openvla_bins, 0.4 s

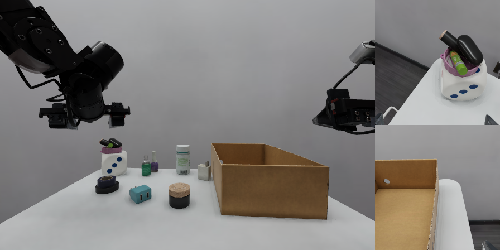R 281 -5 276, 0 22 98, 100 4 -1, 83. L -251 3 413, -39 40 83, 90 -4 44, 70. Camera 194, -1 -100 -3

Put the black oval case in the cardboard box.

128 128 128 128 128 128 255 150 134 201 103 36 107 143
